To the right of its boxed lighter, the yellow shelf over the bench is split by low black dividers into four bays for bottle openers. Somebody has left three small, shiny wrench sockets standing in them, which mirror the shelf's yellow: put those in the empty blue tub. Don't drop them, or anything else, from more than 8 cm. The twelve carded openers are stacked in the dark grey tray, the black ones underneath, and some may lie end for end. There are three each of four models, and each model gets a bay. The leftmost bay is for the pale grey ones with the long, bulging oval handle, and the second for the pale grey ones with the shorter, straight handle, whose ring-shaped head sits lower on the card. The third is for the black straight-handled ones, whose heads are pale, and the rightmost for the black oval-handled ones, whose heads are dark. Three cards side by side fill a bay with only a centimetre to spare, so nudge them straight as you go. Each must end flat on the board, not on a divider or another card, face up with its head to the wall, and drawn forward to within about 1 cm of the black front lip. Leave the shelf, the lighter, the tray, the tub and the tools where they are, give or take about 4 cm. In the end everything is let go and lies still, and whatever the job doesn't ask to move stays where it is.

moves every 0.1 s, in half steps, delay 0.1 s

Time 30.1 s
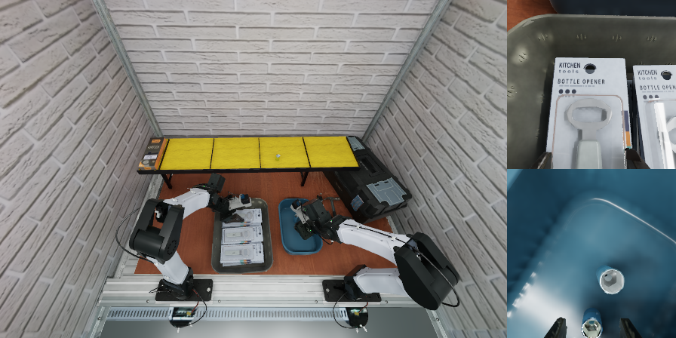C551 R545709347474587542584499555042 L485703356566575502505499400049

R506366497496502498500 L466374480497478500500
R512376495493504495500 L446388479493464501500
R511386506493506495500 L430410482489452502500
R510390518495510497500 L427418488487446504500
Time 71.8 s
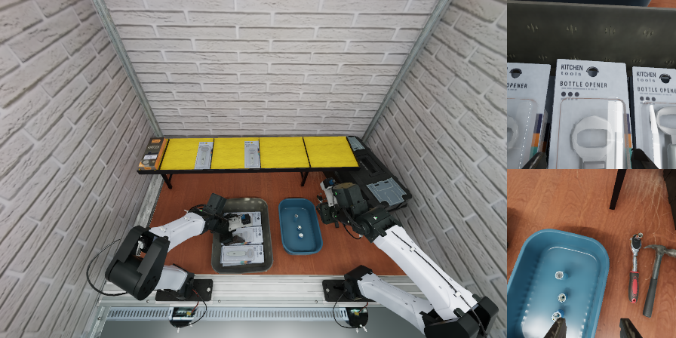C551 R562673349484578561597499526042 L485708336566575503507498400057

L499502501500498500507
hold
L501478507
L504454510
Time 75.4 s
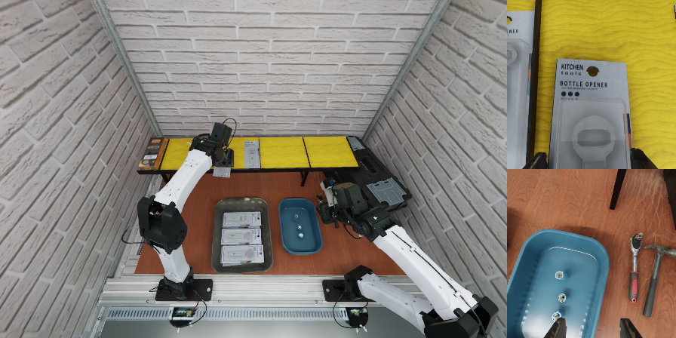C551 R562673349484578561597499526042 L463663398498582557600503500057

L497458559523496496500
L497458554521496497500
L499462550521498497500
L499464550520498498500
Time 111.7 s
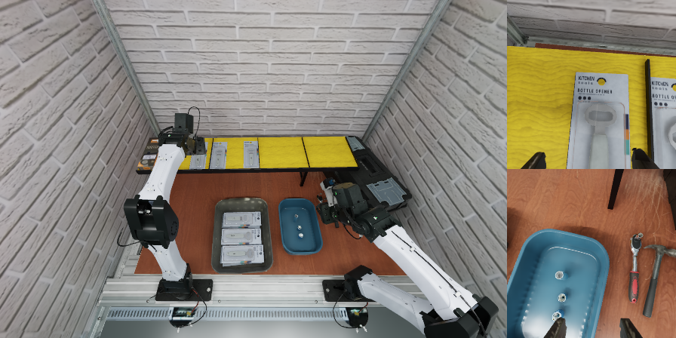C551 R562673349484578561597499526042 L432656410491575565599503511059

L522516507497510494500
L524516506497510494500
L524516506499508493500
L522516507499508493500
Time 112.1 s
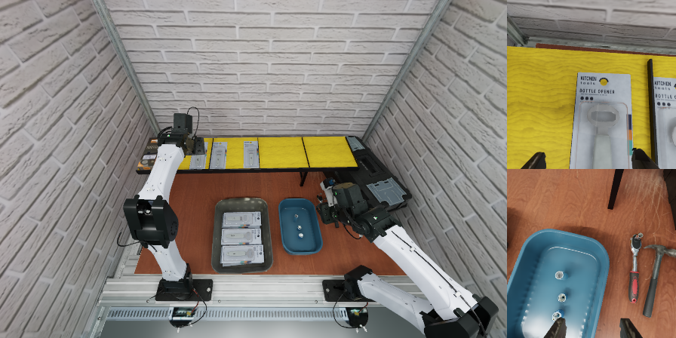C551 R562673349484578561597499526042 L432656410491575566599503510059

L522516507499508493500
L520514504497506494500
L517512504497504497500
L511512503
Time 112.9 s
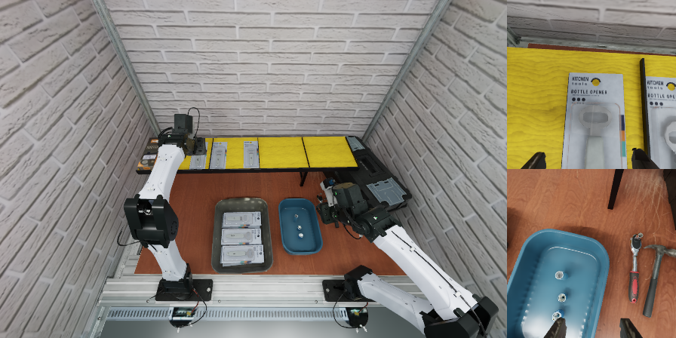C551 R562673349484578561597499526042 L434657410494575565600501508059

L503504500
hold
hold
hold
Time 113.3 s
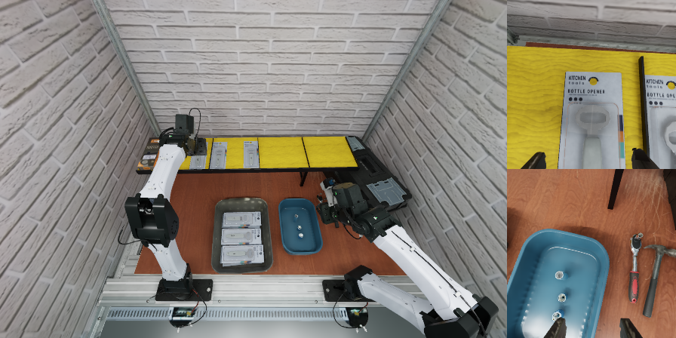C551 R562673349484578561597499526042 L434658410495576565600501507059

L506508497500502500500
L513516496
L510522496
L506514497
L500504500506500497500
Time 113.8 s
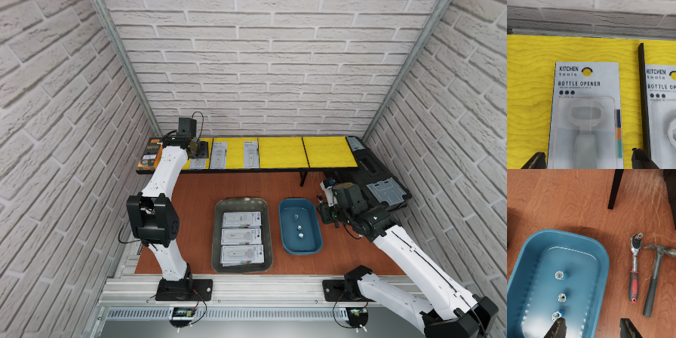C551 R562673349484578561597499526042 L436664410496578563600501506059

L499498501507500499500
L499494501507500499500
L497492503510500499500
L497488503509500498500
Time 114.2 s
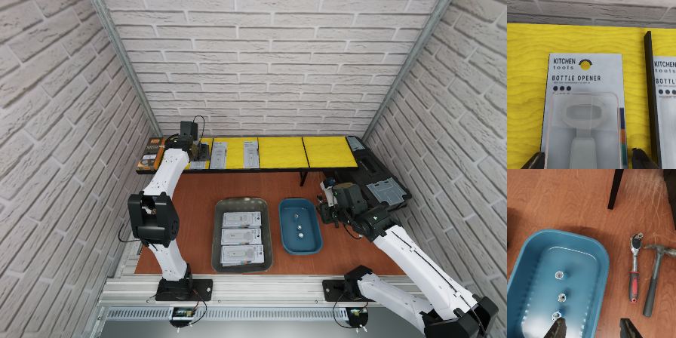C551 R562673349484578561597499526042 L436667410496577563600501506059

L497494497
L497500497
L496502496
L496502493
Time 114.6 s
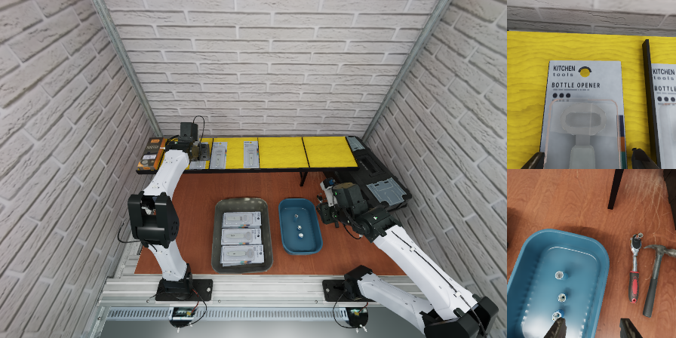C551 R562673349484578561597499526042 L436666412496575566600501506059

L496502490
L498502489
L496502487
L496502487
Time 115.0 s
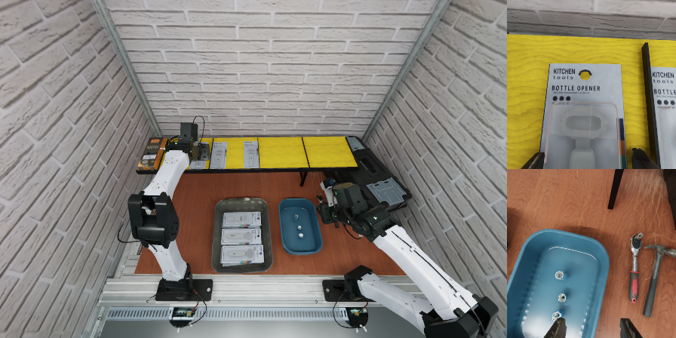C551 R562673349484578561597499526042 L436666412496575566600500506059

L496502487
L499502487
L501502489
L499502490
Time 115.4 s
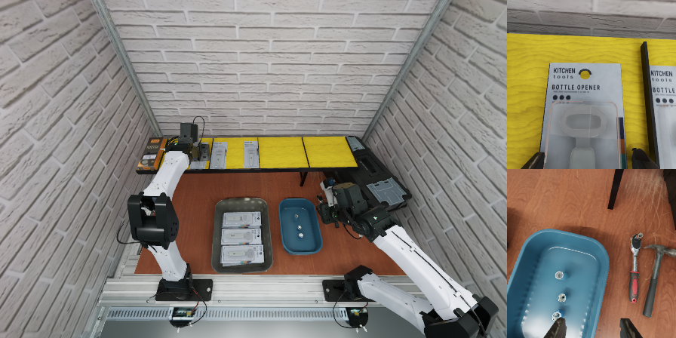C551 R562673349484578561597499526042 L436666411496575566600500506059

L499502493
L497502494
L497502497
hold
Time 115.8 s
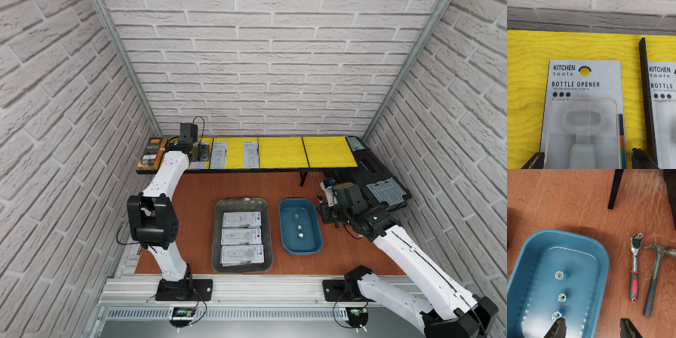C551 R562673349484578561597499526042 L436666411497575566600500505059

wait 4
L492498500
L487494501
L487494501
L489494502
L493500504
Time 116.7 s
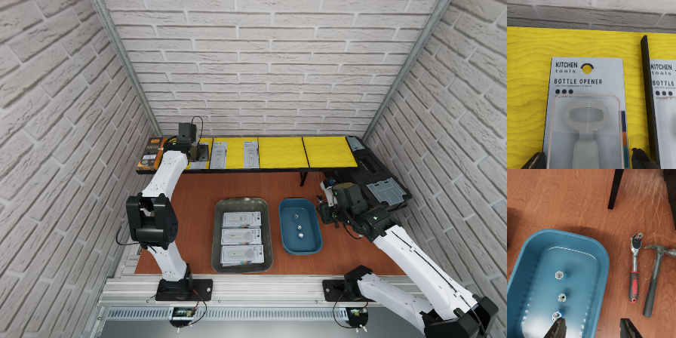C551 R562673349484578561597499526042 L436666410498576565600498505059

L494502505
L494502505
L494504505
L494504505
L494502505
L494502505
L494502505
L494502505
L494502505
L497502505
L497502505
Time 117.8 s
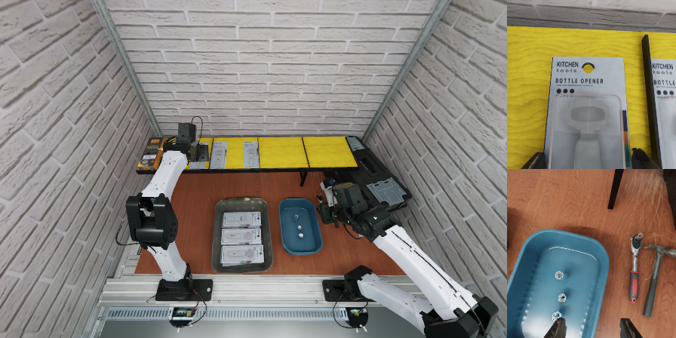C551 R562673349484578561597499526042 L436666410498576565600499505059

L497502503
L497502503
L497502503
hold
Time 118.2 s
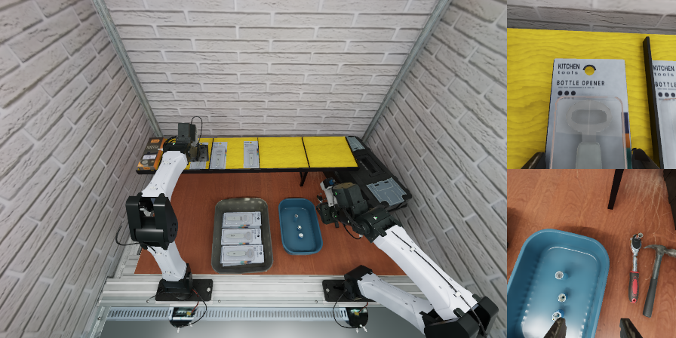C551 R562673349484578561597499526042 L435666410498576565600499505059

hold
L499502501500498503495
L499502501500498503495
L501502501499498501494
L501502501500498500494
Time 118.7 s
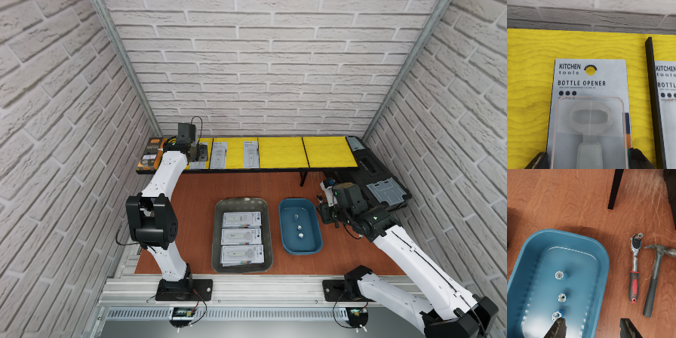C551 R562673349484578561597499526042 L435666410497576565600500505054

L501502501500500500494
L503502500500500500494
L504502502500500500494
L504502502500500500495
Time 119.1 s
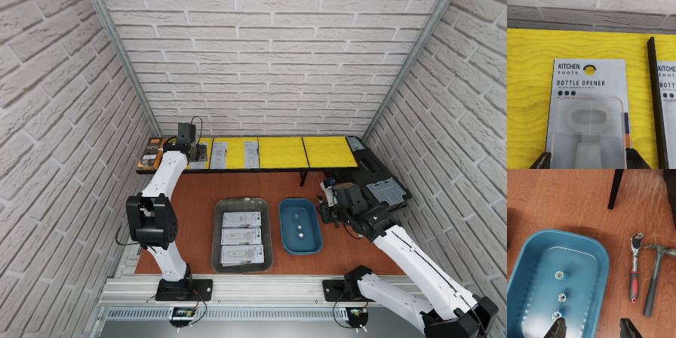C551 R562673349484578561597499526042 L435666410496576565600500506049

L504502502500500500507
L511500501499504499500
L517498504500506497500
L521498503500508497500
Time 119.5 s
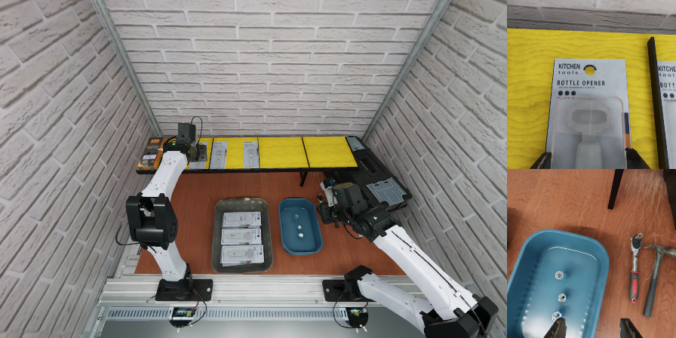C551 R562673349484578561597499526042 L435666410496576565600500506049

L525496504500506497500
L531496504500506497500
L538494506500506497500
L539494505500508497500
L534494505500508497500
L525494501499506496500
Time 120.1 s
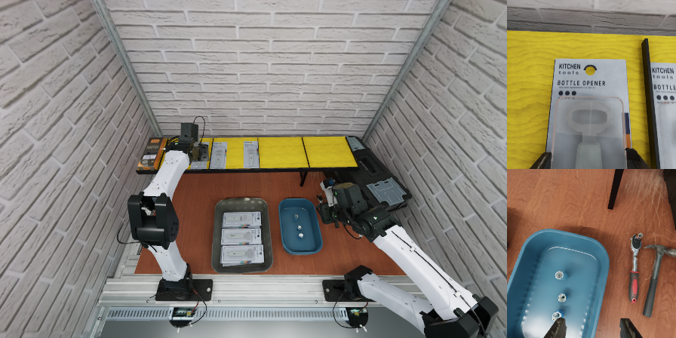C551 R562673349484578561597499526042 L437666411495575566600501506049

L523494501499506496500
L523494501499506496500
L523494501499506496500
L520494501500506497500
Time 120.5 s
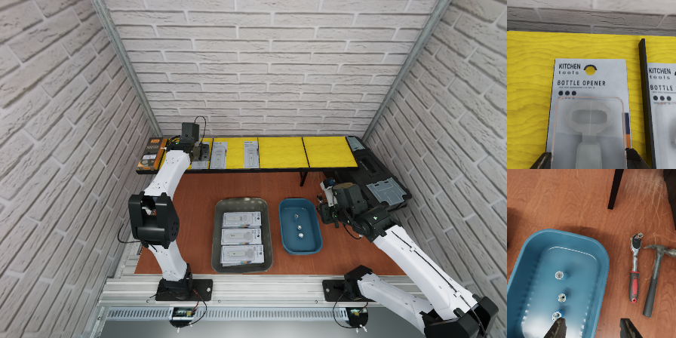C551 R562673349484578561597499526042 L438666411496576565600501506049

L516494499502506496500
L510494499
L506494500
L507494499
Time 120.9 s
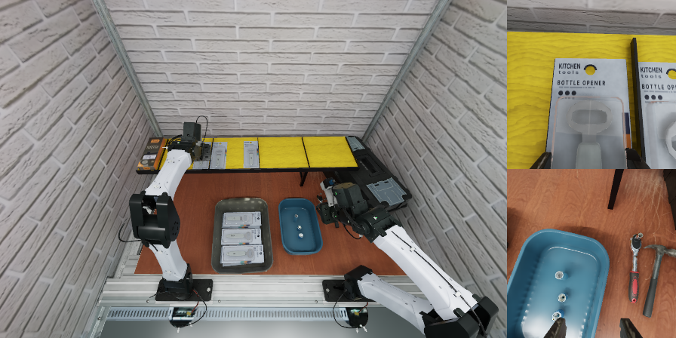C551 R562673349484578561597499526042 L439666411496576565600501505049

L506494500
L504496499
L501496499
L499496499
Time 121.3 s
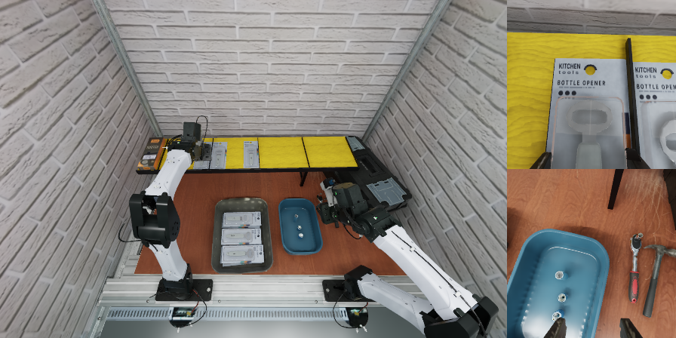C551 R562673349484578561597499526042 L440666411498576565600499503049

L499496499
L499496499
hold
hold
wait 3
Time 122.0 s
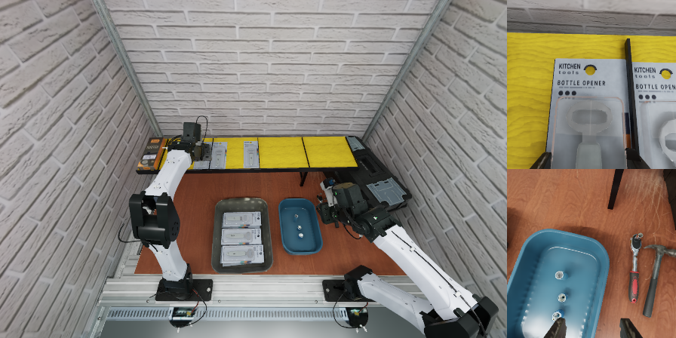C551 R562673349484578561597499526042 L440666411498576565600499503049

hold
L499496499500498500514
L499496499500498500510
L496498498500498503505
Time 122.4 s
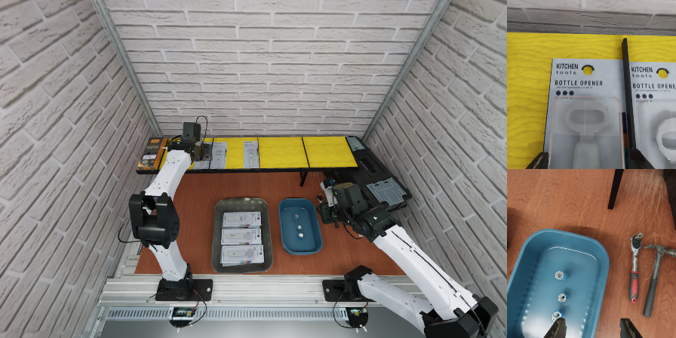C551 R562673349484578561597499526042 L439666411499576565600499503060

L500498500
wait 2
L500470497
L502442496
L507432472501516501500
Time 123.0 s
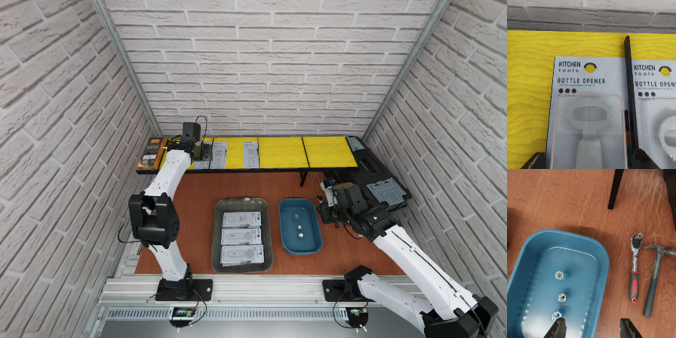C551 R562673349484578561597499526042 L440664410499577564600499502059

L508436449504530502500
L503468446500528503500
L505472439500532503500
L503476438500534503500
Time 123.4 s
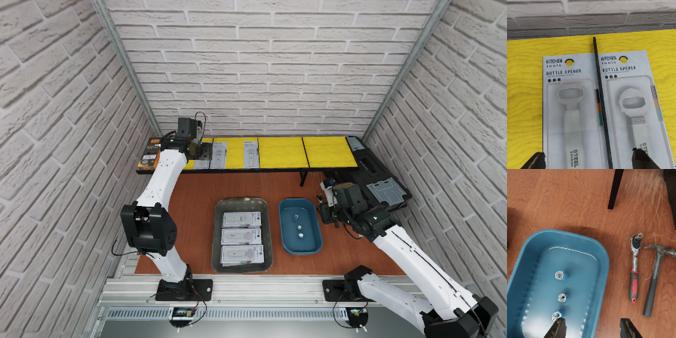C551 R562673349484578561597499526042 L444655402510575565599498488059

L500486446500530503500
L505482439500534503500
L508478434503540503500
L506484446503534503500
